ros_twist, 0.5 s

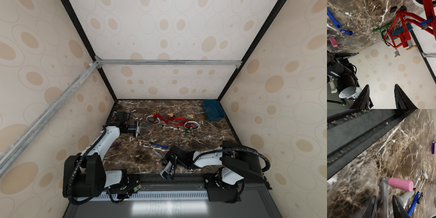R 111 61 27, 5 73 -68, 48 58 65, 24. L 275 157 192, 19 -89 -41, 89 -1 45, 36. Camera -55 63 793, 65 -1 -76, -1 -100 1

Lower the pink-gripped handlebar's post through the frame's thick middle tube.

right_twist: {linear: {x: 0.002, y: 0.011, z: -0.011}, angular: {x: 0.00, y: 0.00, z: 0.00}}
right_gripper: {position: 0.024}
left_twist: {linear: {x: 0.000, y: 0.000, z: 0.000}, angular: {x: 0.00, y: 0.00, z: 0.00}}
left_gripper: {position: 0.037}
